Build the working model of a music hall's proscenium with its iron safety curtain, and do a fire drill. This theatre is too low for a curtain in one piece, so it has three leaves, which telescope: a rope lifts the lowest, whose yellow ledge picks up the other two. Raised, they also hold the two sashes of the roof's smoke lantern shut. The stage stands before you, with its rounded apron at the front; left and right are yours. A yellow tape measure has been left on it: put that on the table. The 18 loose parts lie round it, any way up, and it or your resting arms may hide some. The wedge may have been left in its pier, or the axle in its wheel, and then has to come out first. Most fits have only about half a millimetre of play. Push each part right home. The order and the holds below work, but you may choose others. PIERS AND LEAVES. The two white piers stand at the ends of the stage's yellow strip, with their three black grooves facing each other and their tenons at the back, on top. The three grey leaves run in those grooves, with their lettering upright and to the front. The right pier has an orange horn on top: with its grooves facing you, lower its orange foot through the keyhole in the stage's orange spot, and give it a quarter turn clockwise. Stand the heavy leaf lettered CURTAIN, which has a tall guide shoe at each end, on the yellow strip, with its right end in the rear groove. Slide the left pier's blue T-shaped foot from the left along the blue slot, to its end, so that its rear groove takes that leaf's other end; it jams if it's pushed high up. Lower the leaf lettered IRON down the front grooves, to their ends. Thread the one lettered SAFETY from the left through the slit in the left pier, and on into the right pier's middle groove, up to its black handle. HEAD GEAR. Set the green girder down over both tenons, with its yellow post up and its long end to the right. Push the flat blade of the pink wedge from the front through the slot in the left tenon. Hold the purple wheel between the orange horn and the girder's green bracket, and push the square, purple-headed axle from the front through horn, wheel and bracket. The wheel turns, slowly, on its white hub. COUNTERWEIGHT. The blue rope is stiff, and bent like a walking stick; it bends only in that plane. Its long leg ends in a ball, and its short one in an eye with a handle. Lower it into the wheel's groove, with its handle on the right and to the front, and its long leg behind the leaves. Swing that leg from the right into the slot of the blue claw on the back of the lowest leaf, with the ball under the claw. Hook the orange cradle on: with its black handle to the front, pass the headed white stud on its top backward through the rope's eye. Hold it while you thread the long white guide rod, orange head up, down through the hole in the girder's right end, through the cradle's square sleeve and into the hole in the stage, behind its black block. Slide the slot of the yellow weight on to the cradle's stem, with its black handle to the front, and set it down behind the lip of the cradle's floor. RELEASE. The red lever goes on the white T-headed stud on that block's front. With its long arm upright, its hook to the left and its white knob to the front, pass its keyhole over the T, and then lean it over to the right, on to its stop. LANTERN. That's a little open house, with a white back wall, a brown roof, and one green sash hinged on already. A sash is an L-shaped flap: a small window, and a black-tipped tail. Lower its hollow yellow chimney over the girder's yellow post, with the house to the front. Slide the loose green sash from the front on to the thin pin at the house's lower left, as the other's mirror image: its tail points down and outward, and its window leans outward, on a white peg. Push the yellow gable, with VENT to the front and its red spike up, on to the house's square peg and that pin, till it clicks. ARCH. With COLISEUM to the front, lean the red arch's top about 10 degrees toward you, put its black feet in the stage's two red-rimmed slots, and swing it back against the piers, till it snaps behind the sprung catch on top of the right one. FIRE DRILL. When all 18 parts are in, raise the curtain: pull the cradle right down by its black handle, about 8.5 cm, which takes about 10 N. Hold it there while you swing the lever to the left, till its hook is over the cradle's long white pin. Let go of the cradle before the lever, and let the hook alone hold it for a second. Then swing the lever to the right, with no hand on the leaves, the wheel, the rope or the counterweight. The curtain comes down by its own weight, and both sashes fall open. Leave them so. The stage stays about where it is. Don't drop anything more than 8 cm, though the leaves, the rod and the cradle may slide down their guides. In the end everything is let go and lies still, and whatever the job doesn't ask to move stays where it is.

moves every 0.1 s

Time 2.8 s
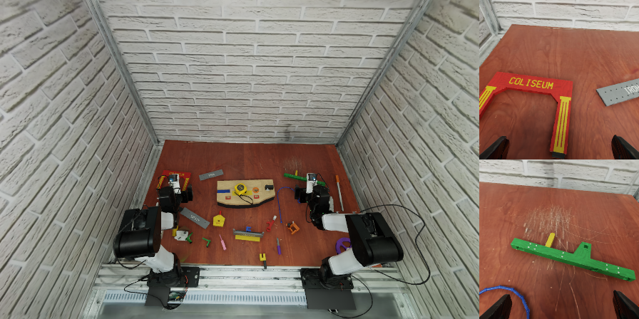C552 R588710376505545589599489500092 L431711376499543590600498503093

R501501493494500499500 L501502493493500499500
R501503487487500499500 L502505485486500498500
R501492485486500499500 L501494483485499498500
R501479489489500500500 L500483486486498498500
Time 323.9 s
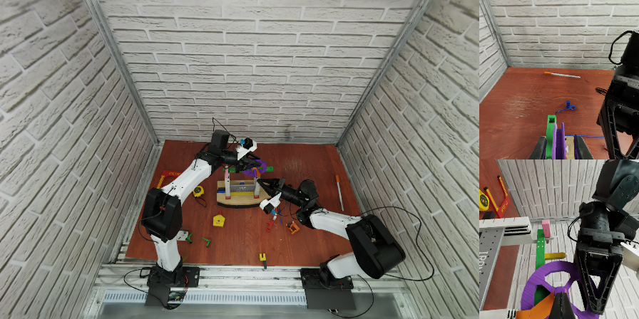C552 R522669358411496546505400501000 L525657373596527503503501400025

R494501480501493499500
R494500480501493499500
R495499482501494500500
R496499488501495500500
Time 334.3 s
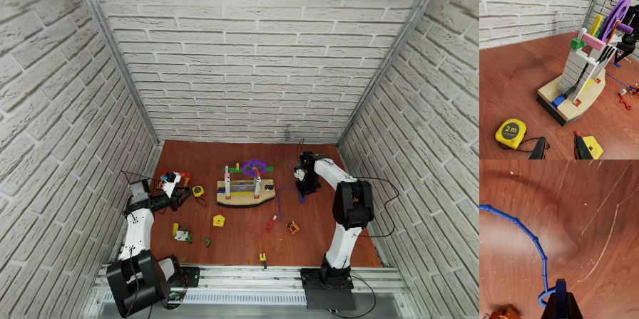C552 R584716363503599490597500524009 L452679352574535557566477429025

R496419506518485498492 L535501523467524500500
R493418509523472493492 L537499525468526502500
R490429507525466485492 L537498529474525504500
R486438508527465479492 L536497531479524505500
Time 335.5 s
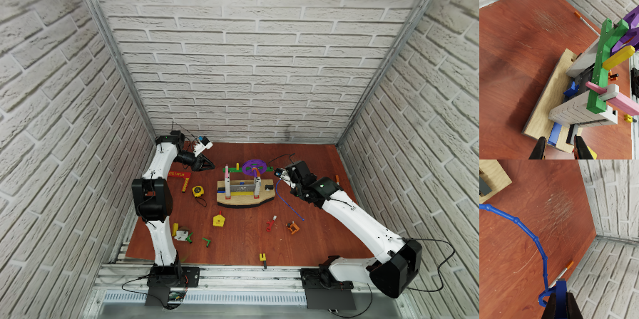C552 R568671359524567571536426557009 L474677382584555506534456417025

R470426490551495499492 L503501498
R469422486553499508492 L504501498
R471426481551504521492 L502501499
R473431478548507532492
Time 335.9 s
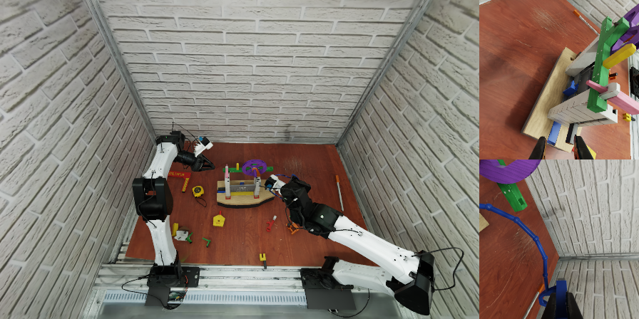C552 R555658353515531594532409525009 L474677382584555504534455417025

R478440479541508542492
R481446480535508548492 L501498499
R484453483528506549492 L501498500
R485460485523504549492 L501498500
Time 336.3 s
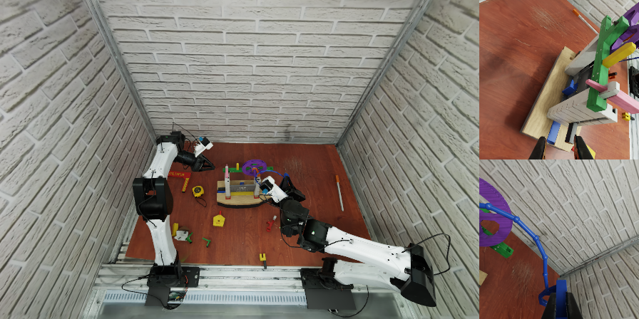C552 R547650348511507599556417500009 L474678381584555504533455417025

R486469489518502545492 L501498500
R487474491515501542492 L501498500
R489476493513500539492 L501498500
R490478494512499537492 L501498500
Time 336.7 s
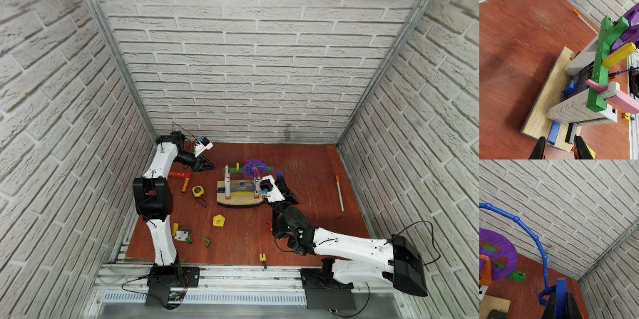C552 R540646347512497599580442489009 L474677381584555504533455417025

R492480495510498535492
R492481496510497533492
R491484498509497530492
R490486500508496527492
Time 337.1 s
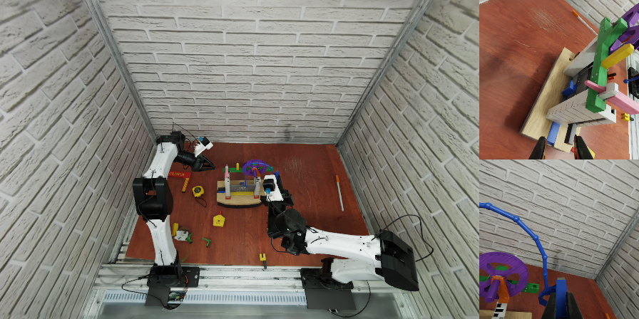C552 R537645347512493599590460486009 L474677381584554504533454417025

R489489505506495521492
R488489509505495517492
R489490517505495513492
R490491523504495509492
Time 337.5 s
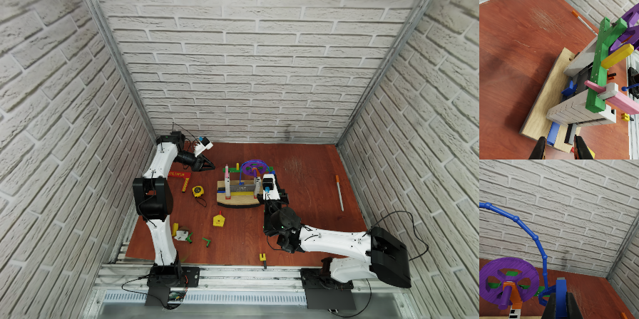C552 R534648351511493599594469487009 L474677381584554504533454417025

R494491525504497507492
R496489525504498507492
R496488522504498507492
R497488520504498506492
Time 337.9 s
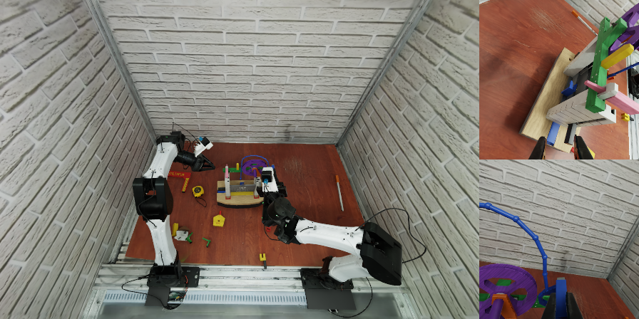C552 R535650358513493599594469485009 L474677381584554504533454417025

R496486512504498507492
R495484506504497507492
R494483501504497507492
R495482500504497507492
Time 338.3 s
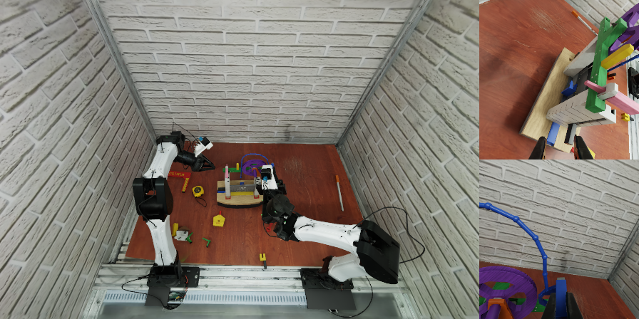C552 R535651361513493599594468485009 L474677381584554504533454417025

R496482500504498507492
R496481500504498507492
R497484500504498506492
R498490499503498505492
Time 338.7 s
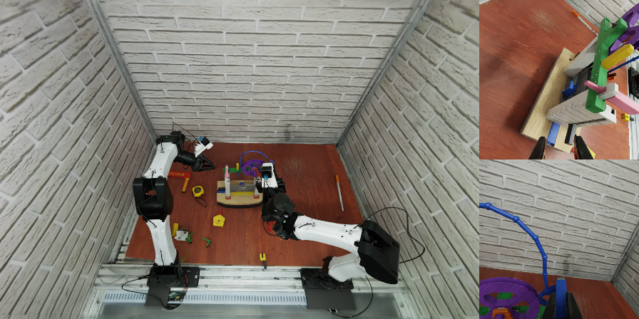C552 R534648361512492599595472486009 L474677382584554504533455417025

R500494499502499503492
R500496499
R501497499
R501498500
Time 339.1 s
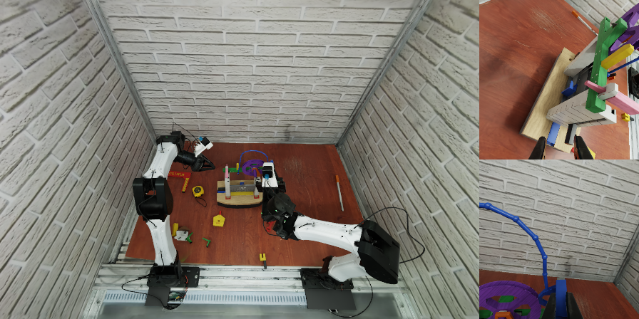C552 R534647361512491599596474486009 L474677382584554504533455417025

R501498500
hold
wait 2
R503507500500500497492
R506515500500500494492
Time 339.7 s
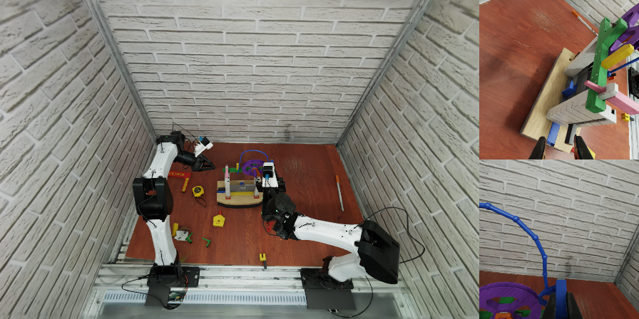C552 R534647361511490599596475486009 L474677382584554504533455417025

R507524500500500490492
R509532501499501487492
R508534503499502485492
R507535504498502484492
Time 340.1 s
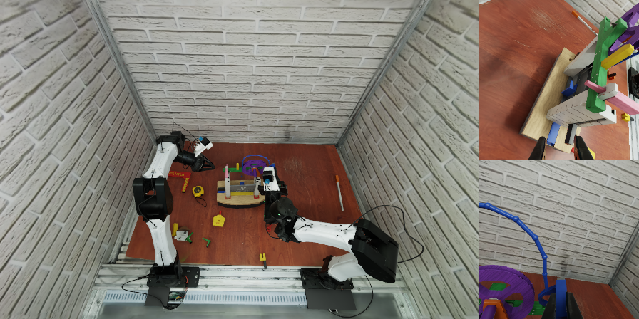C552 R537653361511489599593467486009 L474677382584554504533455417025

R505533505498501485492
R504530504498501487492
R501526504497500491492
R499526504496500493492
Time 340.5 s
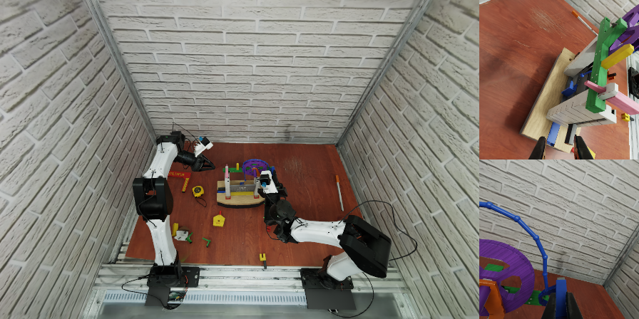C552 R537659362511489599590459485009 L474677382584554504533455417025

R500522503497500494492
R500523504496500494492
R500523503496500495492
R500523503496501495492
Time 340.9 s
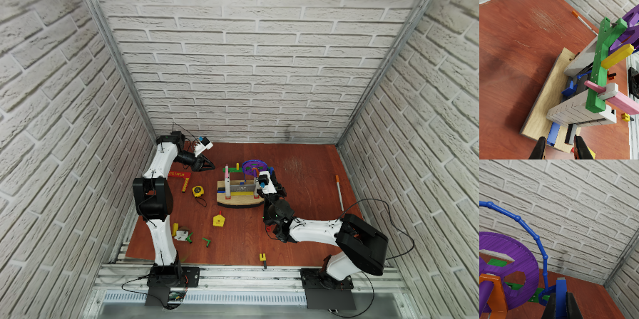C552 R536662363510490599589457486009 L474677382584554504533455417025

R500522503496501495492
R500523503496501496492
R501522503496501496492
R501522503496501497492
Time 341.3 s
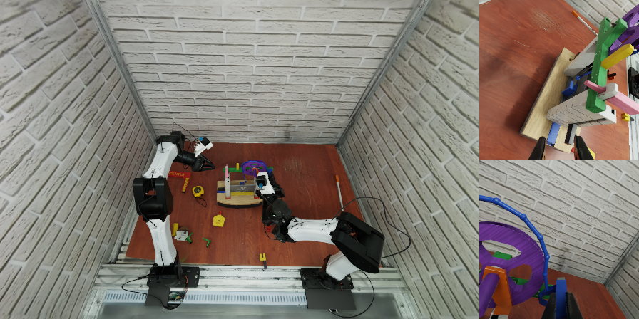C552 R536664364510491599589456487009 L474677382584554504533455417025

R502521503496501497492
R502518502497501497492
R502515501497501497492
R503515501497501496492
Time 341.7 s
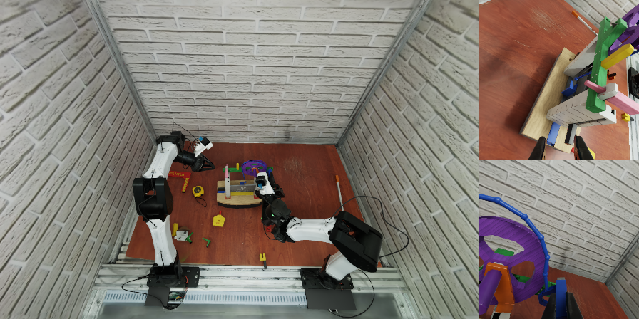C552 R535666364510492599589456487009 L474677382584554504533455417025

R503514501497501497492
R503514501497501497492
R503514501497501497492
R503512501498501497492
